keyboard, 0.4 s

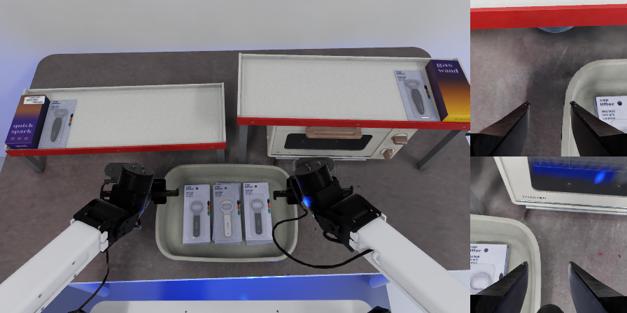R 170 726 328, -2 76 65, 100 0 4, 36. L -212 748 335, -1 75 66, 100 1 1, 36. Camera 873, 0 88 48, 100 0 0

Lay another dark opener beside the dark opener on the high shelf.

R> a35 f28 s14 q1 x1 L> d33 f16 s17 j1
